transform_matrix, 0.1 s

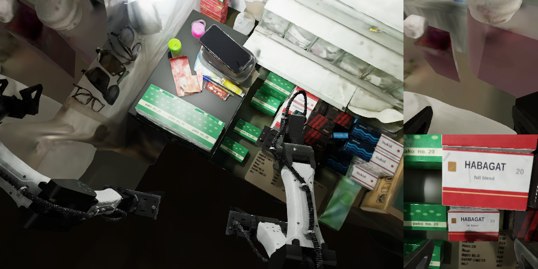R 294 -231 101, 32 -9 -94, -27 -96 0, 94. L 268 513 298, 83 1 -55, 3 -100 2, 94. Camera 105 -11 951, 19 4 -98, 20 -98 0
right matrix: 0.908 -0.272 0.317 0.294 -0.257 -0.962 -0.090 -0.231 0.330 0.000 -0.944 0.101; gripper: 0.094
left matrix: 0.554 0.027 0.832 0.268 0.033 -0.999 0.011 0.513 0.832 0.022 -0.555 0.298; gripper: 0.094

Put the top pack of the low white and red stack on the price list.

right matrix: 0.907 -0.286 0.309 0.294 -0.268 -0.958 -0.102 -0.230 0.325 0.010 -0.946 0.094
